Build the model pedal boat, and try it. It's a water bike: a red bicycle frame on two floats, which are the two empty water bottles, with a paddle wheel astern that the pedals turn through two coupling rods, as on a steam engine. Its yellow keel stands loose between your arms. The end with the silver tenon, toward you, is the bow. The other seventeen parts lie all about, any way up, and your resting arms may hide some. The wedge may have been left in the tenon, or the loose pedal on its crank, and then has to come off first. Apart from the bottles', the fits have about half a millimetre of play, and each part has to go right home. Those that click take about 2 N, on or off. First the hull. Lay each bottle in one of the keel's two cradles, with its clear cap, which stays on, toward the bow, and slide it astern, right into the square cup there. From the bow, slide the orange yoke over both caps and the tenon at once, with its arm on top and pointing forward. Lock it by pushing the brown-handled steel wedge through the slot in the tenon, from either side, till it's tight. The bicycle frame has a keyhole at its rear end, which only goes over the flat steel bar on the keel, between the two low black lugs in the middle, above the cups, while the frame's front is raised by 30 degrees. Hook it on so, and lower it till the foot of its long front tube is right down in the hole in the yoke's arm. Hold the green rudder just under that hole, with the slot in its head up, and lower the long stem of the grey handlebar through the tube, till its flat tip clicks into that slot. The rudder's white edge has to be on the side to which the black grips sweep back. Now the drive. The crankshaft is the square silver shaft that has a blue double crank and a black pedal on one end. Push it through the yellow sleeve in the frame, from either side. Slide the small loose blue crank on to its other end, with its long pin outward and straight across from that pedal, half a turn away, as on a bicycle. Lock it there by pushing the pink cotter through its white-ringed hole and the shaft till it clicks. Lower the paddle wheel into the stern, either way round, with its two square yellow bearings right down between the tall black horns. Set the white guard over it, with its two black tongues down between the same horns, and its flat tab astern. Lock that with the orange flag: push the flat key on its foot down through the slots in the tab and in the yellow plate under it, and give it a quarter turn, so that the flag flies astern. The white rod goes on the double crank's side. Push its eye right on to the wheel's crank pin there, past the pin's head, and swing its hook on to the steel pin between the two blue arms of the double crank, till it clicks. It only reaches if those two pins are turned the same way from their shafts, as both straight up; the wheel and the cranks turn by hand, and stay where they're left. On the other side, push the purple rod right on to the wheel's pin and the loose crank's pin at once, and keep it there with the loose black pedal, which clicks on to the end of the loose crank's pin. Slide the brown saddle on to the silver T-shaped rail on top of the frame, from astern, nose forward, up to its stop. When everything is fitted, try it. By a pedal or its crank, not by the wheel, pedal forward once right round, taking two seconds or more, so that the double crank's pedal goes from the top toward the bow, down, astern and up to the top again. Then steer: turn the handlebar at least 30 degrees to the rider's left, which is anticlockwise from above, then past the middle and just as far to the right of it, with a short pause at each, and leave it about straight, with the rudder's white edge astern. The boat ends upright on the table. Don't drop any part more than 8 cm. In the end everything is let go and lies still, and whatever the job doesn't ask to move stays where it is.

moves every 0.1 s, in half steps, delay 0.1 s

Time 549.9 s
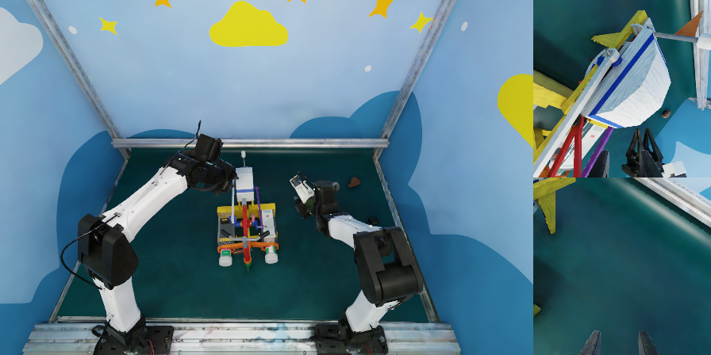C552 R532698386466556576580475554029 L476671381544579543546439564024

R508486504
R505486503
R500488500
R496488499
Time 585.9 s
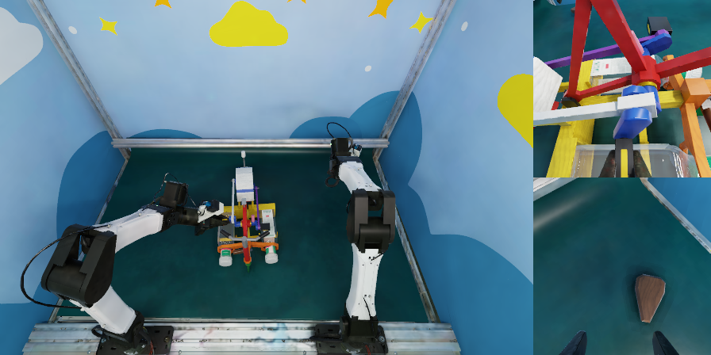C552 R583701413541576550578499438051 L468693356587548511506511401012

R547528497519530487500
R543524497515526489500
R540522500511522488500
R537518503509518489500
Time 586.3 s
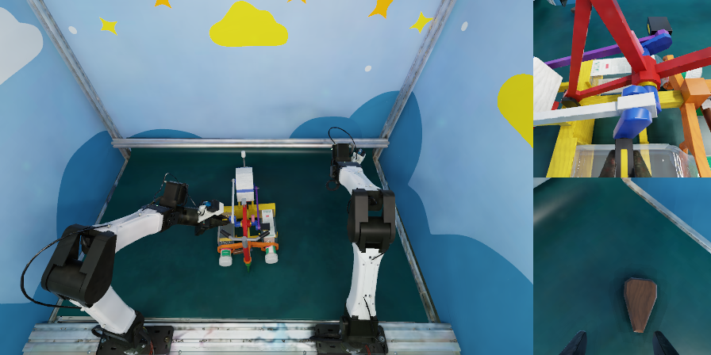C552 R586705412545574550573502431051 L468693356587548511506511401012

R534518502509516489500
R534518502507516489500
R534518500506514487500
R532520500505514488500
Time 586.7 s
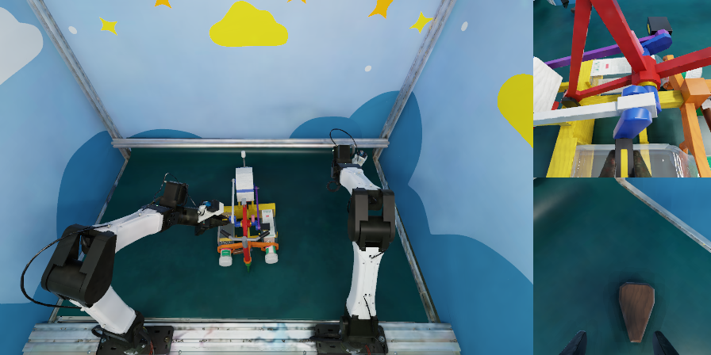C552 R588707413547574549571502429051 L468693356587548511506511401012

R532518500505514488500
R529514499505512488500
R525506500506512487500
R523500501509512489500
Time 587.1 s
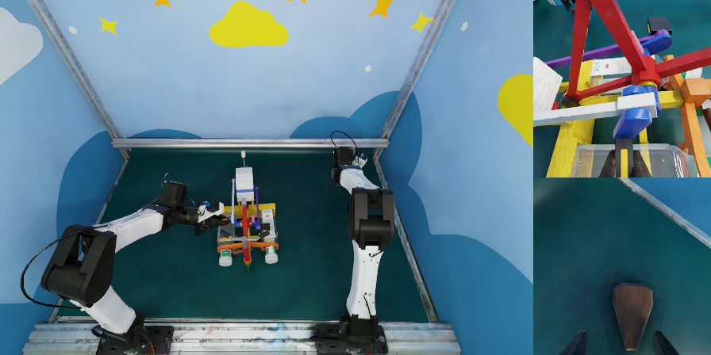C552 R590710413547574548570502429051 L468693356587548511506511401012

R521500500506512487500
R523500499506512487500
R522502497506510487500
R518504496505510490500
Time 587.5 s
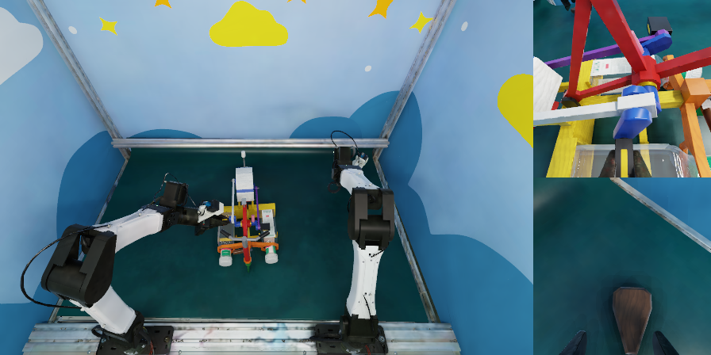C552 R591709413549573548569502428051 L468693356587548511506511401012

R514504498502508493500
R509496501503504495500
R505494503
R501494502
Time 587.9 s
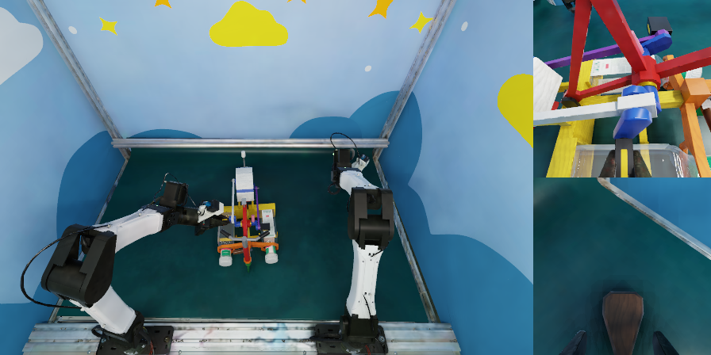C552 R593710412553570547566500425051 L468693356587548511506511401012

hold
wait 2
R506508506
R511516513498494501500
R514520517499494503500
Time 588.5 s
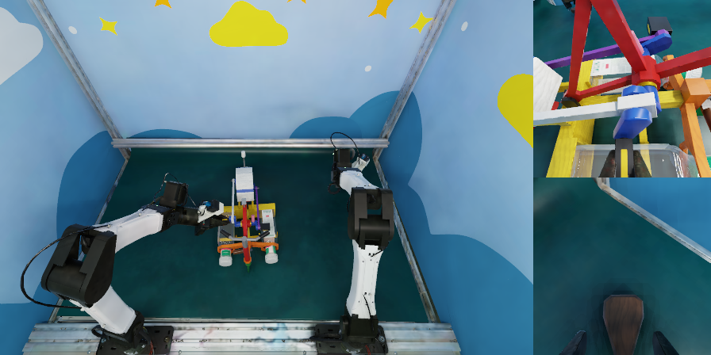C552 R593710413554569548566500425051 L468693356587548511506511401012

R513520521
R509514522
R505504528505496503500
R502500527505496503500
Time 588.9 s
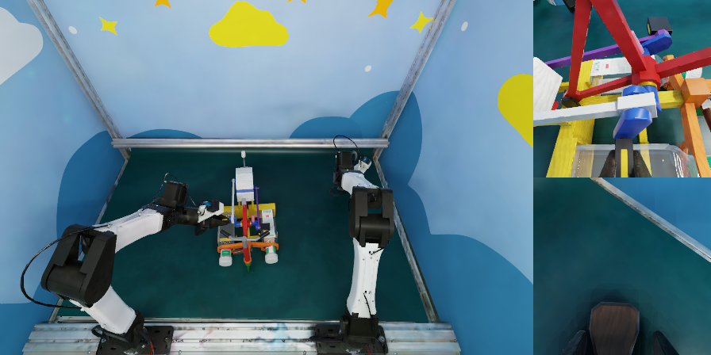C552 R596715413554570546566498425051 L468693356587548511506511401012

R502500527505498503500
R506500523
R507502523
R506498519
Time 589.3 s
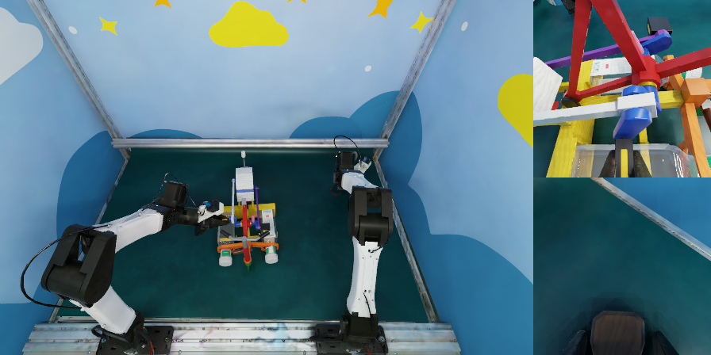C552 R597716414555570546566498425051 L468693356587548511506511401012

R502496518
R497492518505496503500
R495492518505496503500
R495492518505496503500
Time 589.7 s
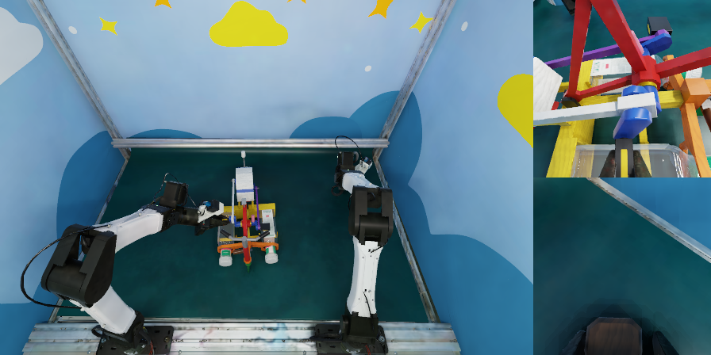C552 R598717415555570546565498424051 L468693356587548511506511401012

R495492516
R496494514
R497498509
R497500505
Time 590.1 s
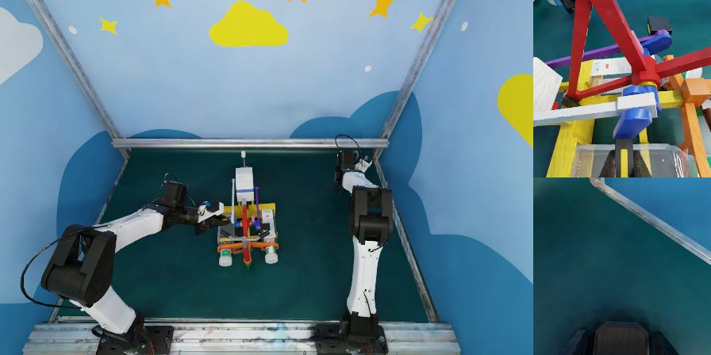C552 R598716416554569548566500425051 L468693356587548511506511401012

hold
hold
hold
hold
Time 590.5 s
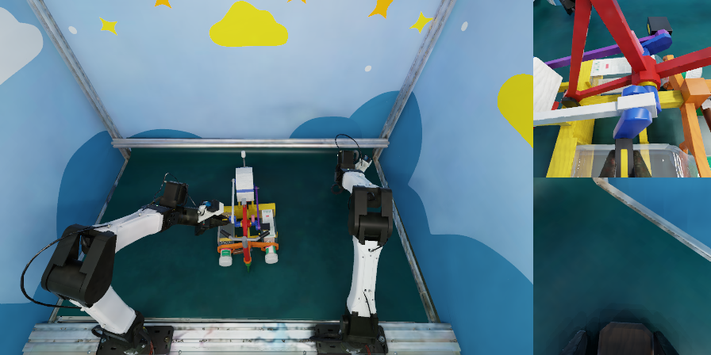C552 R598716417553570548567501425051 L468693356587548511506511401012

R502498499500502500476
R502500499500502500476
R502500499500500500487
R501502497498500501491
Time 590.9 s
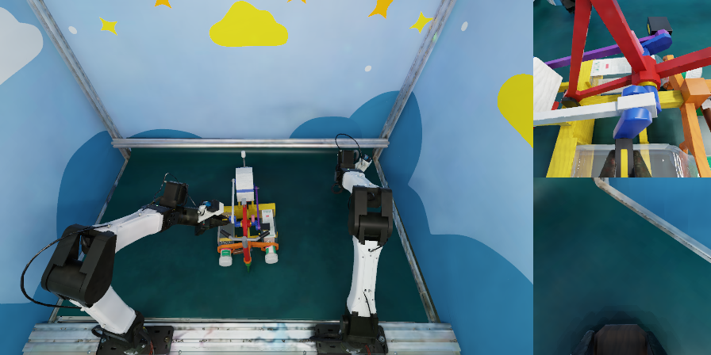C552 R598716417553569548567501425037 L468693356587548511506511401012

R501502496498500501491
R499502496498500501491
hold
hold
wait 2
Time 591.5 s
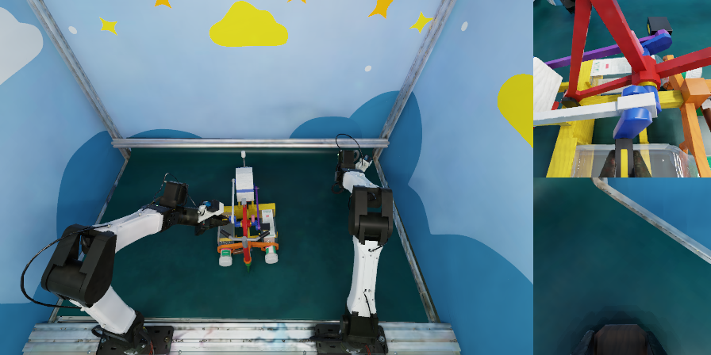C552 R598716417553570548566501425037 L468693356587548511506511401012

hold
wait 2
R490486495496498499490
R480470490492496501490
R454456496492492501490
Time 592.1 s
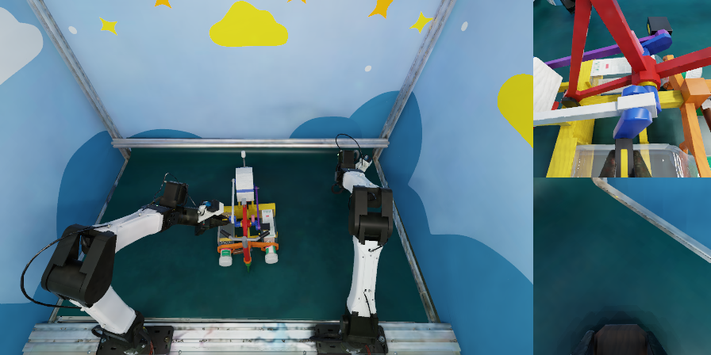C552 R598716416553570547566500425037 L468693356587548511506511401012

R433442501496488499490
R437442506499488498490
R430430510504486499490
R432416512508488498490
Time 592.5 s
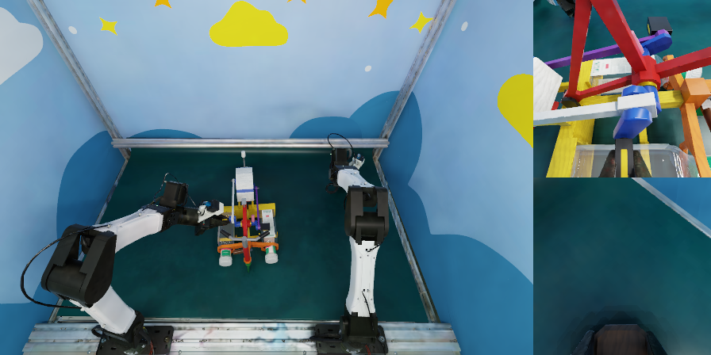C552 R589716416550574545571495429037 L468693356587548511506511401012

R431408514510488499490
R424402512512486498490
R416402508512484498490
R415406504510484499490
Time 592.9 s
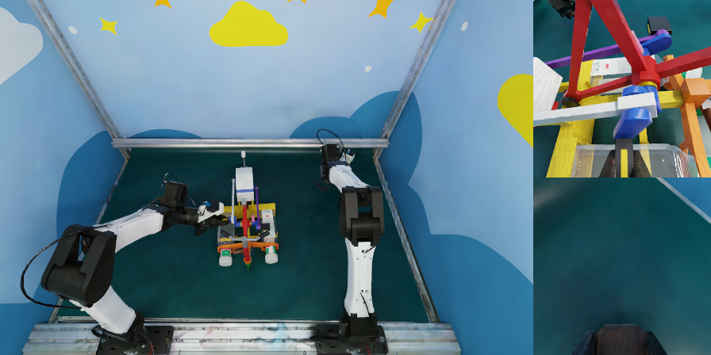C552 R579710417546574549576495435037 L468693356587548511506511401012

R442420504510490497490
R444420502510490497490
R440420496510490497490
R429412494510486497490
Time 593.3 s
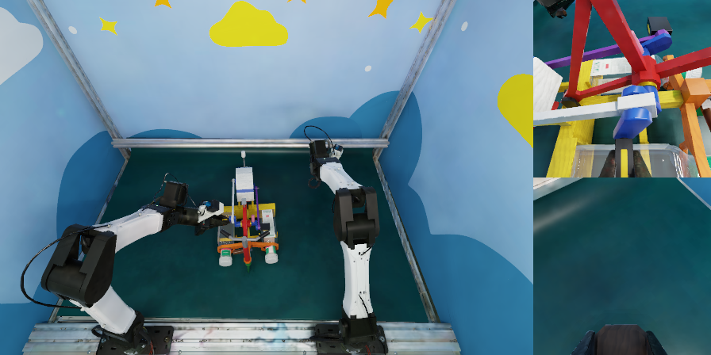C552 R568705417542574552581495441037 L468693356587548511506511401012

R442414498512490498490
R442412496512490498490
R440414490512490498490
R429414487510486499490
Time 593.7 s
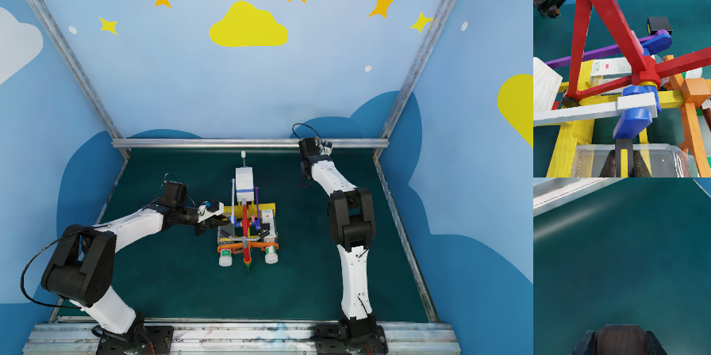C552 R557699416538574555585496447037 L468693356587548511506511401012

R444420489510490499490
R439418486512488498490
R439418482510488499490
R429416477510486499490
